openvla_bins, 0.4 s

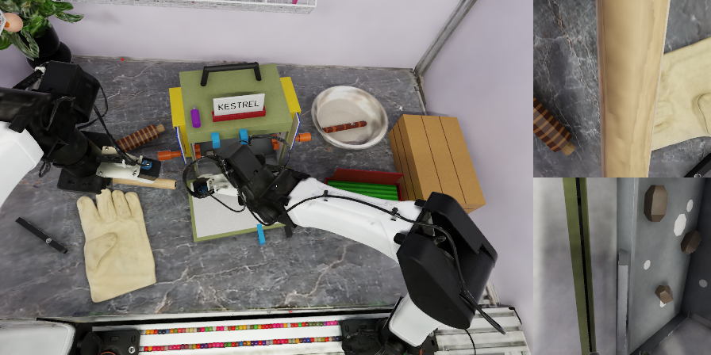R -49 -19 734, -22 -29 93, -10 -94 -32, 21. L -300 -2 602, -8 29 95, -9 95 -30, 19. Camera 734, 9 -44 -89

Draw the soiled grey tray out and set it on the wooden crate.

124 123 144 130 127 129 57 128 128 128 128 128 128 13
